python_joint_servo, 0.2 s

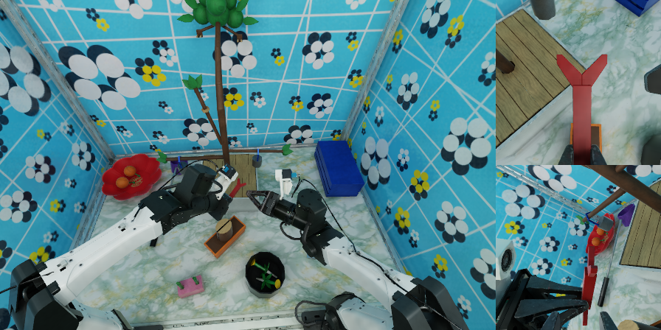R joints 24 68 33 30 -29 58, 312 -79 257, 60 80 -9, 34 -35 -87, 29. L joints -44 90 79 -33 2 1, 320 -5 232, 50 -51 -70, -71 -70 1, 11. Camera -65 -43 839, 65 -4 -76, -7 -100 -1
right.servo_j([0.415, 1.185, 0.568, 0.522, -0.509, 1.015])
right.gripper.move(0.029)
left.servo_j([-0.761, 1.565, 1.373, -0.576, 0.029, 0.021])
left.gripper.move(0.011)

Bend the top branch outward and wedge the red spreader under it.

right.servo_j([0.441, 1.182, 0.602, 0.488, -0.496, 0.999])
right.gripper.move(0.030)
left.servo_j([-0.751, 1.522, 1.357, -0.525, 0.031, 0.020])
left.gripper.move(0.000)
